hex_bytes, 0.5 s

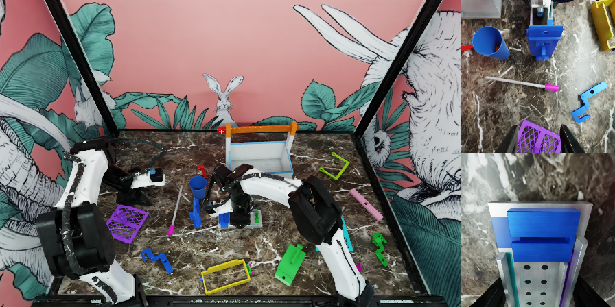R 45 868 428, 4 100 -3, -3 3 100, 66. L -242 704 415, 50 87 4, 8 0 -100, 41. Camera 887, 1 76 64, 100 -1 0

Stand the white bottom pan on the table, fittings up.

6E38018558137F57806F88008008008008008008FD
